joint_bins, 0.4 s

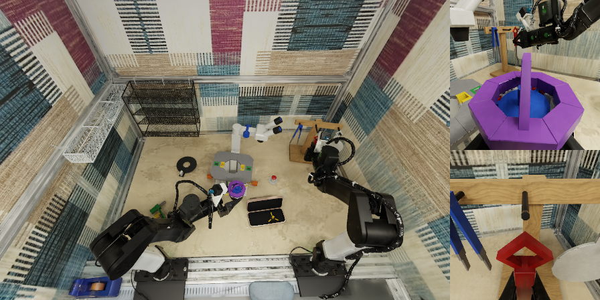R joints -6 88 43 33 6 2, 460 -373 202, 95 -21 -24, -22 -98 0, 14. L joints -41 81 15 66 23 1, 228 16 189, 43 -90 -1, -90 -43 0, 56. Camera -112 56 884, 63 -1 -77, -3 -100 -1

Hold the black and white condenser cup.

128 133 132 129 127 128 0 128 128 128 128 128 128 136
